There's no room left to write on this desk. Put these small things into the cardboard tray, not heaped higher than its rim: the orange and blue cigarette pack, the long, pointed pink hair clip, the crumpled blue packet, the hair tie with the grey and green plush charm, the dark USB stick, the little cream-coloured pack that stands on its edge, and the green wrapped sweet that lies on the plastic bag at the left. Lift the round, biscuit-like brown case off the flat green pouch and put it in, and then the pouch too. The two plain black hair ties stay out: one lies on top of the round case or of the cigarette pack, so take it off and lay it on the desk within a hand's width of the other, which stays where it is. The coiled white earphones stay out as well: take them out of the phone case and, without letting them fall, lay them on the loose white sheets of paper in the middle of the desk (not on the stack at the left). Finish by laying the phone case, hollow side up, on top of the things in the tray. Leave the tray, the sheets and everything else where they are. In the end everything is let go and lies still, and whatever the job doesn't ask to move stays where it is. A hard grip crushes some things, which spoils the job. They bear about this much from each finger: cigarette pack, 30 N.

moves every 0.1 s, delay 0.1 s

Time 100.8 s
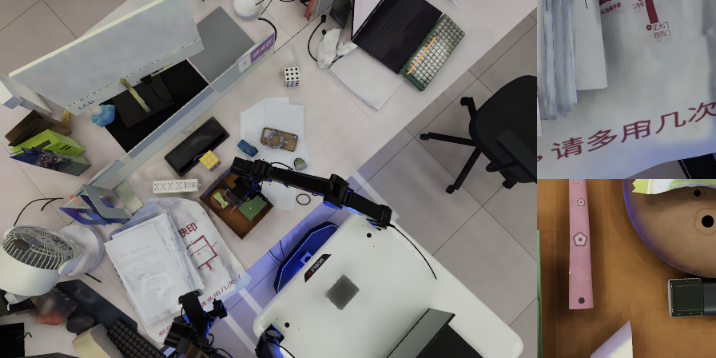C583 R474809278472591471428501570027 L442775182487594532593500537087

hold
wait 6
R502488501
R503477503500502500500
R505474506500508498540
R505476508501514496540
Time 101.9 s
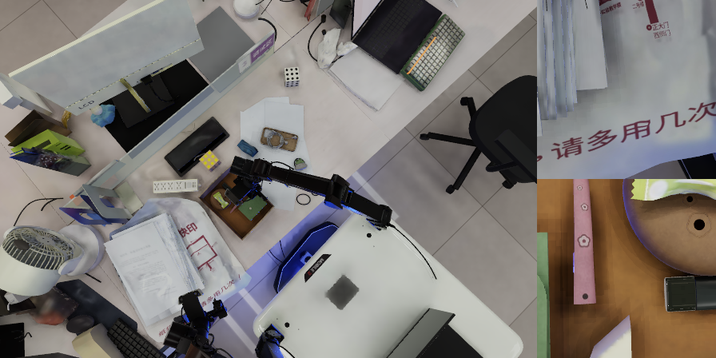C583 R474805278472591471429501571033 L442775182487594532593500537087

R507482513501519494529
R508486516502521494509
R508489520502522495500
R507490522502522495500
R508494523502522495500
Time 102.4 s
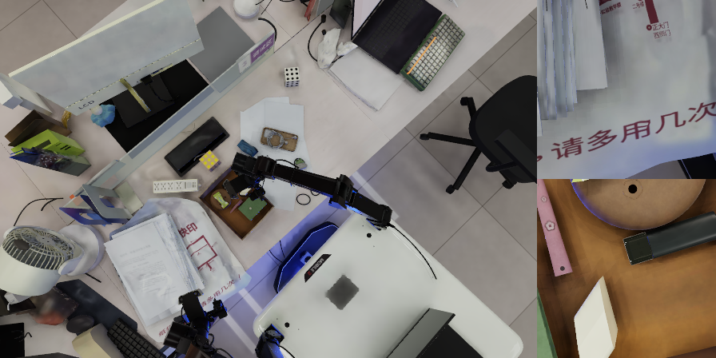C583 R476797284471594481454503589068 L442775182487594532593500537087

R508495523502522496500
R508496523502522497500
R506496523502522498500
R505498524502522498500
R506498524502522499500
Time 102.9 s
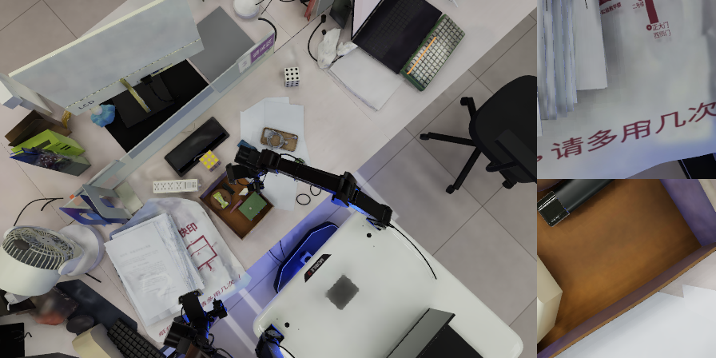C583 R479796294471595492485503599068 L442775182487594532593500537087

R506499524503522500500
R505498524503522500500
R504499524503522501500
R505499524502522501500
R506500524502522502500
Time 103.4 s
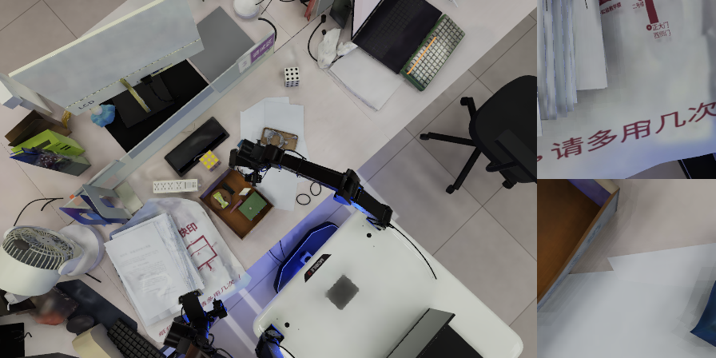C583 R481797303471596504517501599068 L442775182487594532593500537087

R505500524503522502500
R503499517503515502500
R503498515503515502500
R503498514502515502500
R503498515502514502500
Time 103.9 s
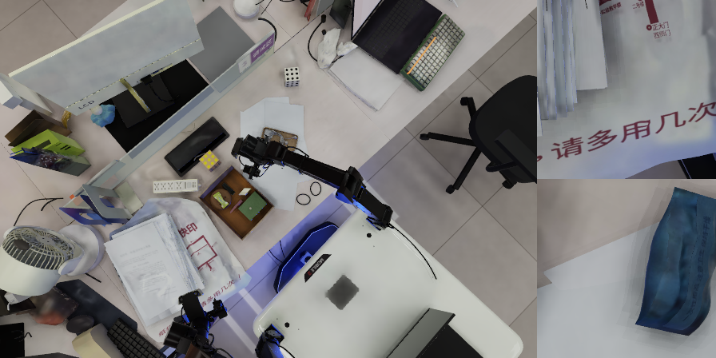C583 R482798309471595511539501592068 L442775182487594532593500537087

R503499513503514503500
R503499513503514503500
R502497513503515503500
R501497510502510502500
R502498510502509502500
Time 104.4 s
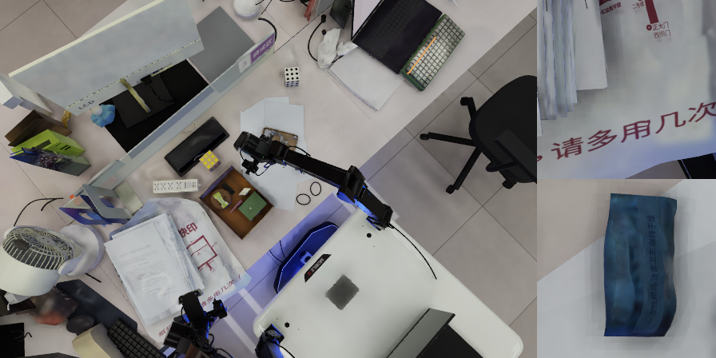C583 R483798313470594518556502583068 L442775182487594532593500537087

R503499511503509502500
R502498510503508502500
R501497508503505501500
R501496506502503500500
R502496505502502500500
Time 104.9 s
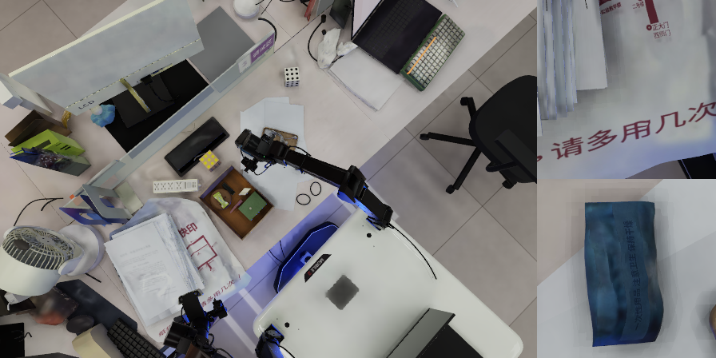C583 R483799315470593521562502579068 L442775182487594532593500537087

R502497505
R502498504
R501498503
R501498502
R500498501
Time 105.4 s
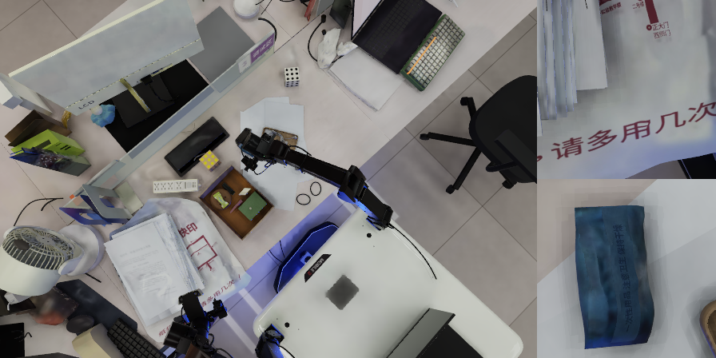C583 R483799316470593522563501578068 L442775182487594532593500537087

hold
hold
hold
R492508507501496501500
R484516514502491501500
R486516511502492501500
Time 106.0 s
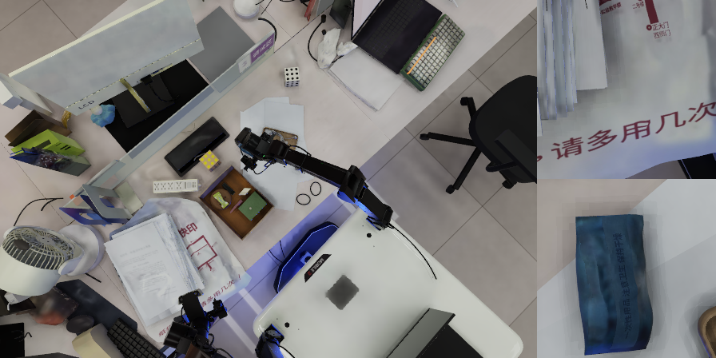C583 R482799317469592523561501579068 L442775182487594532593500537087

R491520506500495499500
R491519504
R491522502
R493519502
R493514502
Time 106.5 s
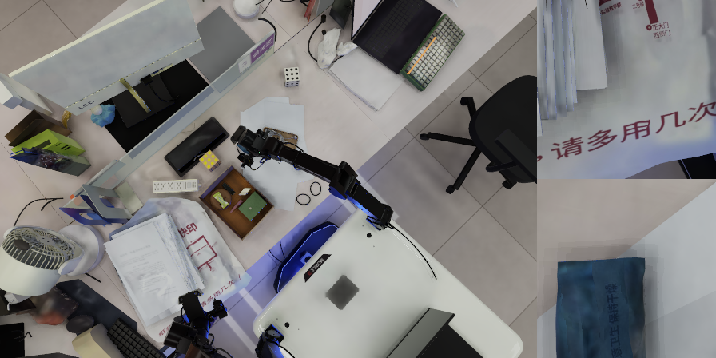C583 R478807321469592523558500581068 L442775182487594532593500537087

R494510501
R496510500
R496510500
R496511501
R496511501
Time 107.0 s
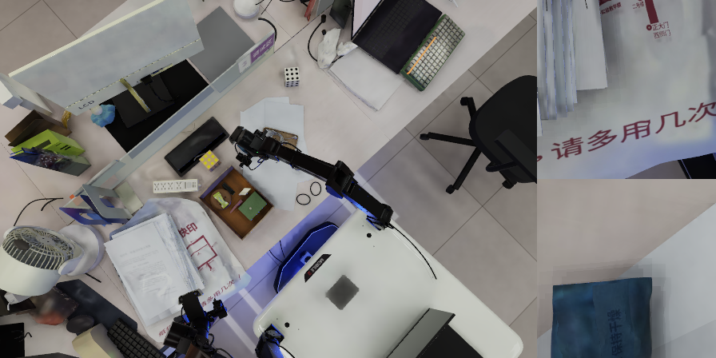C583 R476810322468592523558500582068 L442775182487594532593500537087

R495511500
R497508500499499500495
R498506499499499500495
R498504499499498500492
R498503498500498500492
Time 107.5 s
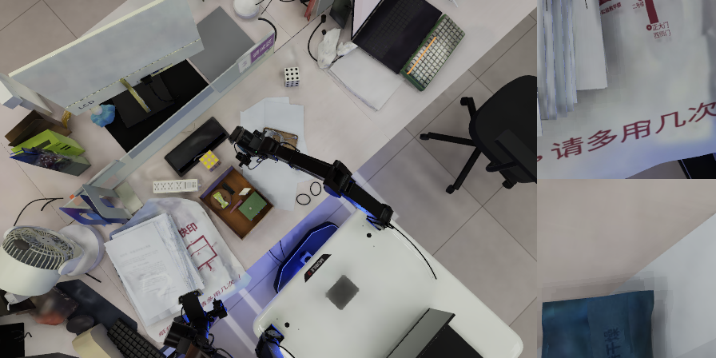C583 R475813323468592523558500582063 L442775182487594532593500537087

R499504498499499500492
R500504499499499500492
R500504498499499500492
R500503498500499500492
R500502499500500500492
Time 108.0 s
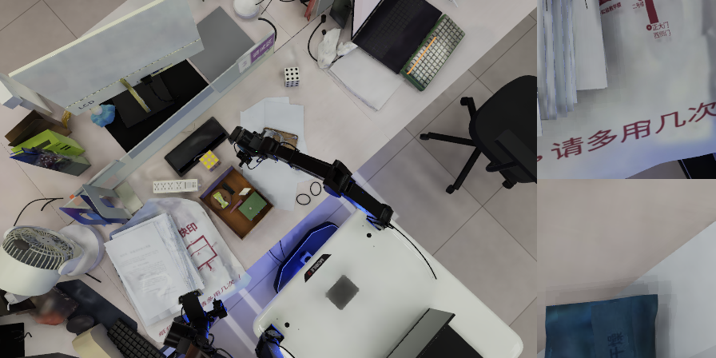C583 R475813323467592522557500582049 L442775182487594532593500537087

R500500500500500500492
R500500500500500500492
R500500500500500500492
R500500500500500500492
R500500500500500500492
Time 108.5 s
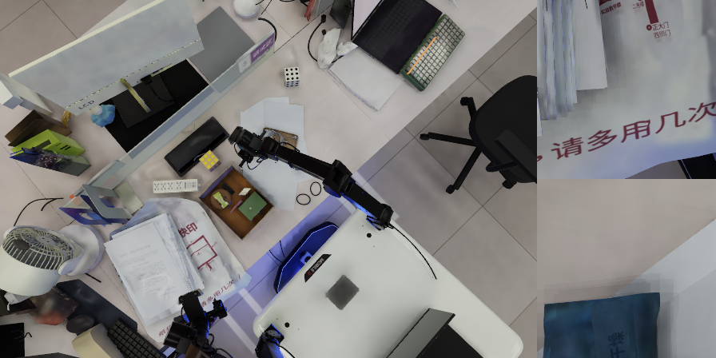C583 R475814323468592522557500582034 L442775182487594532593500537087

R500500500500500500492
R500500500500500500492
R500499500500500500495
R500500500500500500495
R500500500500500500506
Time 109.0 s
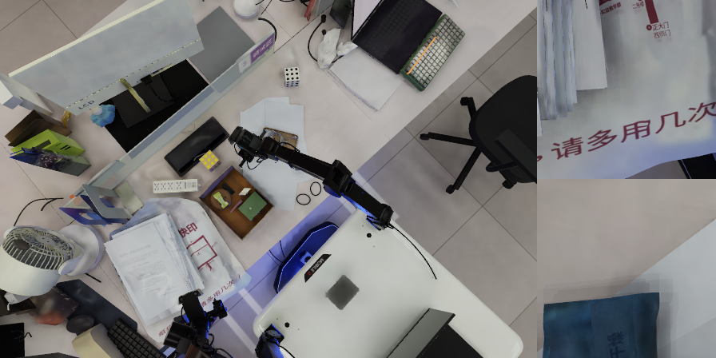C583 R475814323468592522557500582031 L442775182487594532593500537087

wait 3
R503491498
R506481496
R510465489500501500500
R511452484501503501500
R506452473501505501500
R500458465501506500500
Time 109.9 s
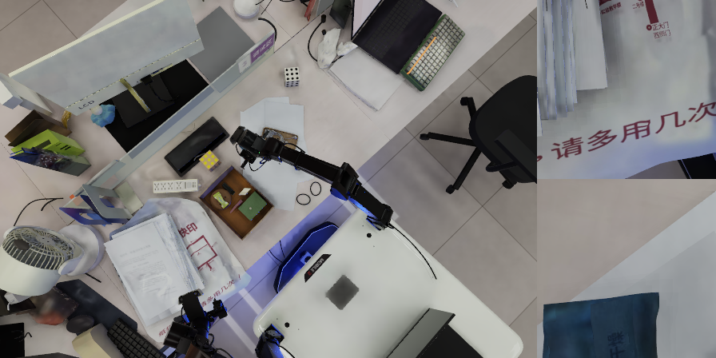C583 R478801319467591523558500581031 L442775182487594532593500537087

R494472461501506500500
R490481464501507500500
R489486470501507500500
R487496472501507500500
R487506470501506499500
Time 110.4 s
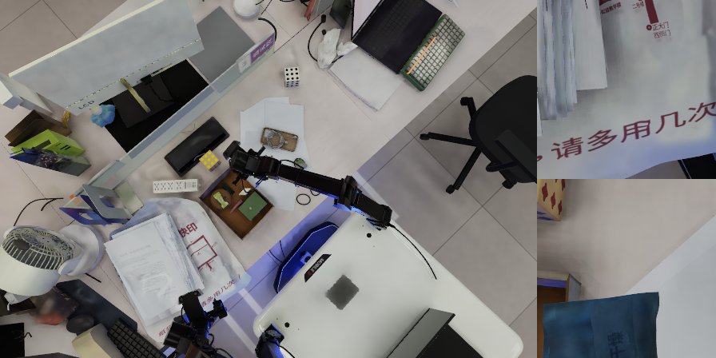C583 R472789302467591527564500577031 L442775182487594532593500537087

R486509470501506499500
R485515475501505500500
R485522480501505500500
R486525484501504500500
R491514491502503500500
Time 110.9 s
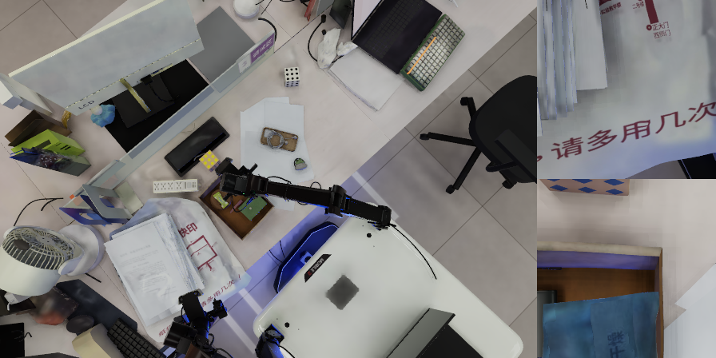C583 R465797289470591528568500574031 L442775182487594532593500537087

R494511498
R496513502
R497518502
R498517501
R497512501
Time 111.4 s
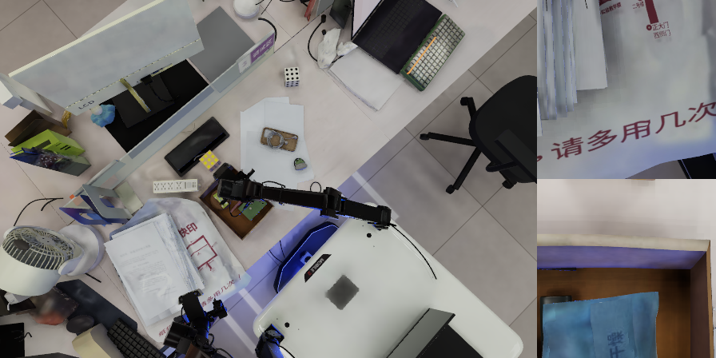C583 R463804286470591529569499573031 L442775182487594532593500537087

R498508501
R499507501
R500508501
R500509501
R500509501
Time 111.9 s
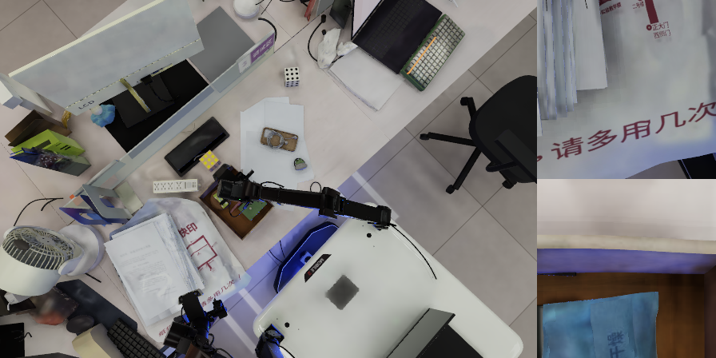C583 R462808286469591529569500573031 L442775182487594532593500537087

R499507501
R500505501
R501503501
hold
hold
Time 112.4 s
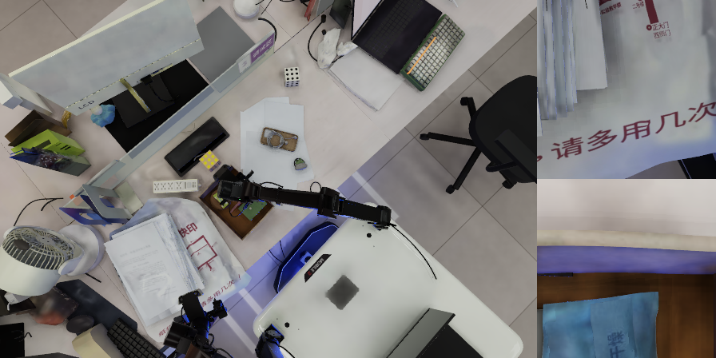C583 R462810286469591529569500573031 L442775182487594532593500537087

hold
R500500501501501500517
R500500501501500500517
R500500500500500500511
hold
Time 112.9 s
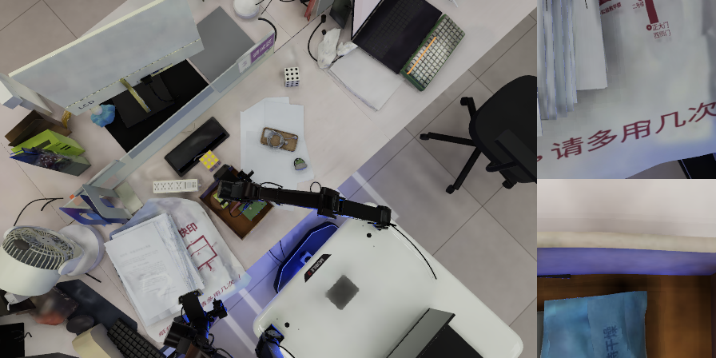C583 R462810287470590530569499572046 L442775182487594532593500537087

hold
hold
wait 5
R506482495
R511464490
R523453491500497500528
